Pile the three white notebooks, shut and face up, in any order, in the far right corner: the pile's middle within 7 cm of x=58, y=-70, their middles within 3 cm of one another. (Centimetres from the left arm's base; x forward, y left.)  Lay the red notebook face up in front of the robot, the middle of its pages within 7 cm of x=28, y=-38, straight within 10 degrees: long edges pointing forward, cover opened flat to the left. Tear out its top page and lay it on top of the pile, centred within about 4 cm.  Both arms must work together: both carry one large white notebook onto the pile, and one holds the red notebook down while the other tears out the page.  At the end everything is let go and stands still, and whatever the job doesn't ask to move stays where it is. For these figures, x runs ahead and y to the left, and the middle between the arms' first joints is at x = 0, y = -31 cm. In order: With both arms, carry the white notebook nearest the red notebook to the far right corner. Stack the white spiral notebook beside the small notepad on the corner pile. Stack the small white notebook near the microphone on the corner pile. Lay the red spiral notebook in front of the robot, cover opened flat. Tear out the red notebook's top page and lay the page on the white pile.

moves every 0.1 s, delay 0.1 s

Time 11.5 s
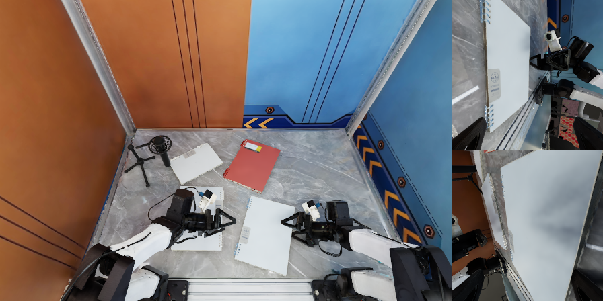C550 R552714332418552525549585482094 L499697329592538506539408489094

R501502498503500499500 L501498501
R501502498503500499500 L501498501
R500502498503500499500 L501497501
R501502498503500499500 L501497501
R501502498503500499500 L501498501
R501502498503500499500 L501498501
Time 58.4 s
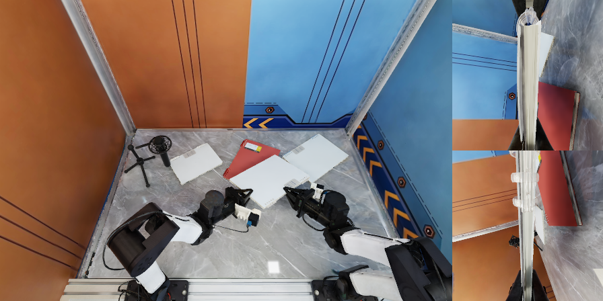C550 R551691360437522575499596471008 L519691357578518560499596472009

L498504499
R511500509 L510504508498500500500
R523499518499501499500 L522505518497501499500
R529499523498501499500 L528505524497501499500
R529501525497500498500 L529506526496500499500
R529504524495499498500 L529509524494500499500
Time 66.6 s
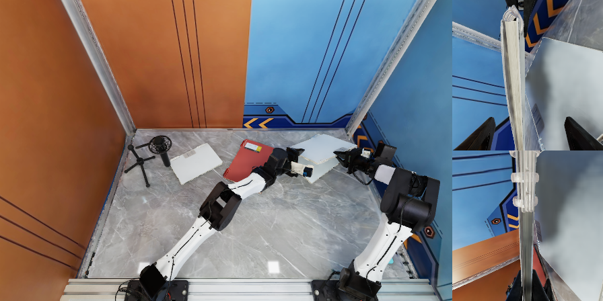C550 R616700410449540576507590457008 L580707407583522551504589454083

R492497498500497502500 L468437484505499495500
R492497498500497502500 L477439492507499494500
R492497498500497502500 L473449494506496495500
R493497498500497502500 L467464492503494498500
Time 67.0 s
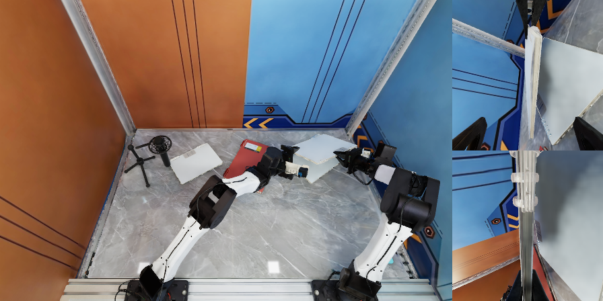C550 R616700410449540576507590457008 L573699402583523551504589454094

R494497498500497502500 L463479490500493501500
R495499498501497501500 L459478495500488502500
R495500498502496499500 L456475500500484502500
R495501498502496499500 L460477501500484502500
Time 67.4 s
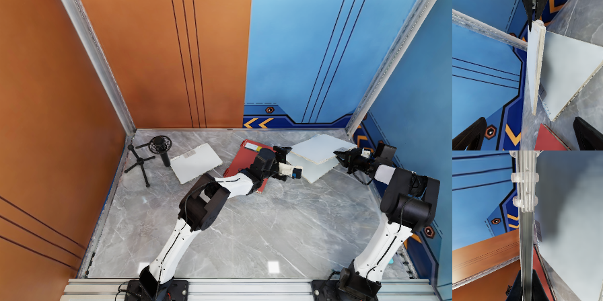C550 R616700410449541576508590457008 L562695398578526557505588453094

R495502498503495498500 L458480503500482503500
R495504499503495497500 L454485503498480505500
R495504499503495497500 L456491502497482505500
R496504499504495497500 L453493501497481506500
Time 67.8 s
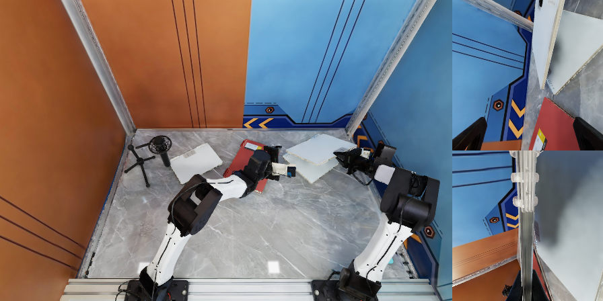C550 R616701410449541576511590459008 L551692398567529568509588454094

R496505500504495496500 L450494501496479506500
R496504500503495497500 L454497500496481506500
R496505500504495496500 L452496500496481506500
R496505500504495496500 L449497499495479507500
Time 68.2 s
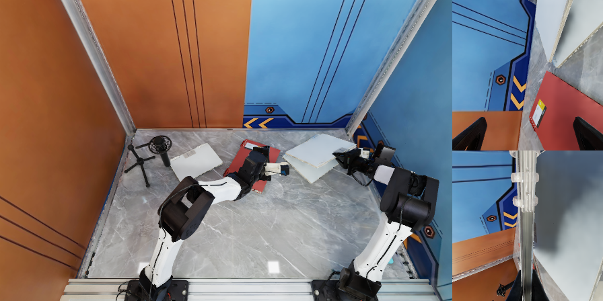C550 R616702410449541575516591461008 L539691398552535578512588453094

R496504500503496497500 L453499498495481507500
R496505500504496497500 L450499498495480507500
R496505500504496496500 L448501497495480507500
R496505501504496496500 L451504496495482507500
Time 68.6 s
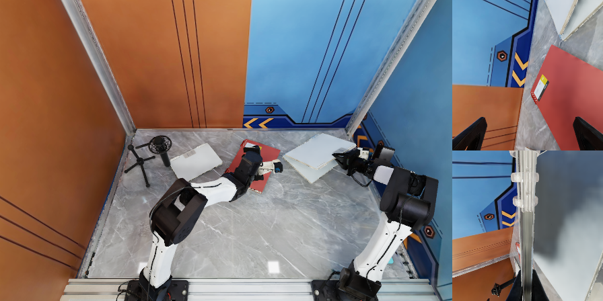C550 R615703410449542575519591463008 L529691398538539584515587453094

R496504501503496497500 L449505496495480507500
R496502501502497499500 L448506495495479508500
R496501501502497499500 L452506494495481507500
R496501501 L449506493495480508500
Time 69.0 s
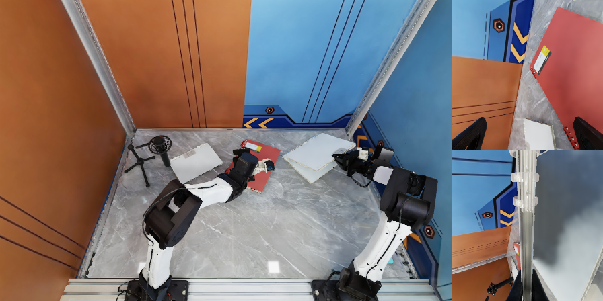C550 R615704410449542575523591465008 L517693398520544587517586452094

R496501501 L446507493495479508500
R496501501 L450506493495481507500
R496501501 L447507492495480507500
R496501501 L445507491495479508500
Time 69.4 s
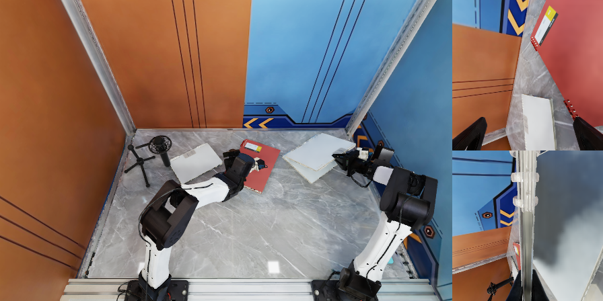C550 R615704410449542575523591465008 L503696397499549587521585452094

R497501501 L450506491495481508500
R497500501 L448506490495480508500
R498500501 L447507489495479508500
R499499502 L451505490496481508500
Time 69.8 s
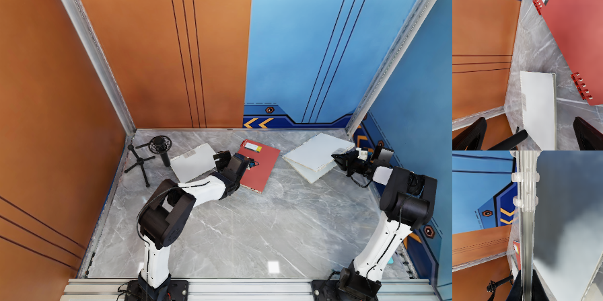C550 R615704409447541574523591466008 L492699397483552584524585453094

R499500502 L449506490495480508500
R499499502 L448507490495480509500
R499499502 L452506490495481509500
R499499502 L464515496496487507500
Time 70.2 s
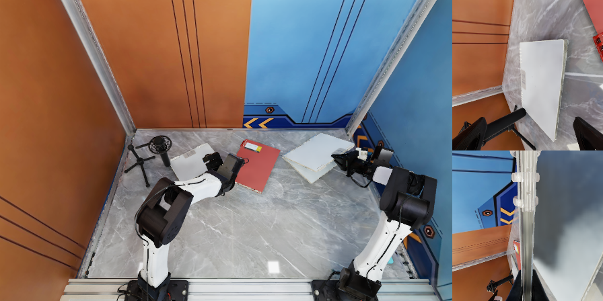C550 R615705409447541574523591466008 L480702395466553577527585454094

L476526500497492505500
R499499502 L484533503497496504500
R499499502 L486533503498497504500
R499499502 L488527502498498503500
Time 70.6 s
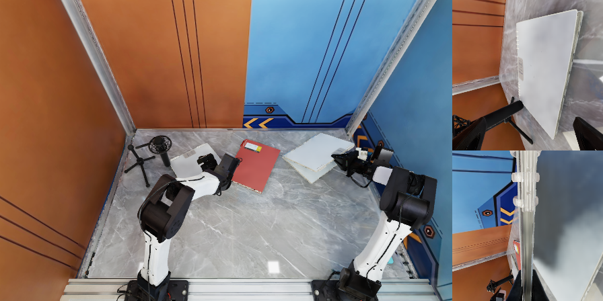C550 R615705409447541574523591466008 L472707396456553572529585456094

L489523502499499503500
L490519501498499503500
L491518499498500504500
L491516498497500504500
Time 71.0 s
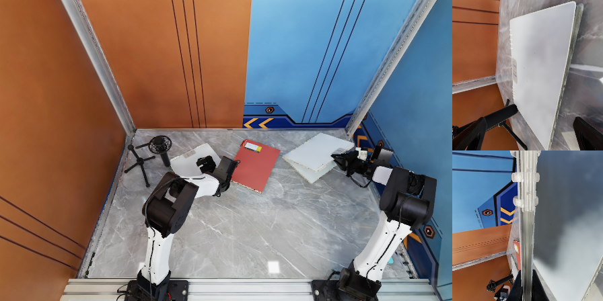C550 R614704410447541574523591467008 L470712398455552573530585457094

L491513498497500504500
R502500501 L489510500496500504500
R502499500 L487507502496500504500
R502500500 L486507505496500504500
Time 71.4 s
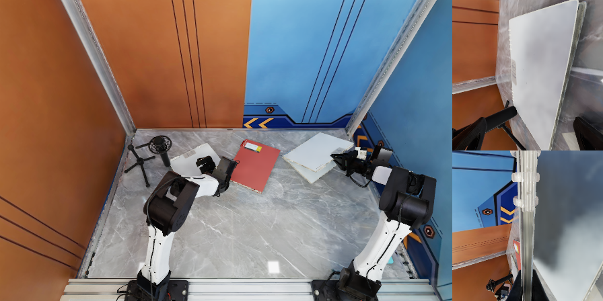C550 R614704410446541574524591467008 L469713400455551573530586458094

R502500500 L487506507496500503500
R502500500 L489506509496501503500
R502500500 L491505510497501502500
R502500500 L493504510497501502500
